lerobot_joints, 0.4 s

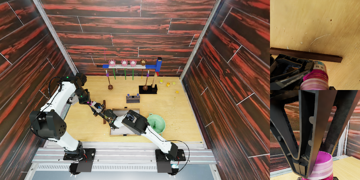R joints 62 149 91 73 5 -7, 318 274 143, 52 81 26, 82 -56 9, 31. L joints -2 95 90 -79 5 -113, 315 282 179, 8 -8 -99, 93 35 5, 31. Camera -112 -47 859, 63 -2 -78, 0 -100 2
{"right_j1.pos": 62.2, "right_j2.pos": 148.8, "right_j3.pos": 91.1, "right_j4.pos": 73.5, "right_j5.pos": 5.2, "right_j6.pos": -7.4, "right_grip.pos": 34, "left_j1.pos": -1.8, "left_j2.pos": 95.3, "left_j3.pos": 89.7, "left_j4.pos": -79.2, "left_j5.pos": 4.6, "left_j6.pos": -112.7, "left_grip.pos": 34}

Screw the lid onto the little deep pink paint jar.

{"right_j1.pos": 62.2, "right_j2.pos": 148.8, "right_j3.pos": 91.1, "right_j4.pos": 73.4, "right_j5.pos": 5.3, "right_j6.pos": -7.4, "right_grip.pos": 0, "left_j1.pos": -2.1, "left_j2.pos": 95.1, "left_j3.pos": 85.3, "left_j4.pos": -74.8, "left_j5.pos": 4.6, "left_j6.pos": -113.2, "left_grip.pos": 0}
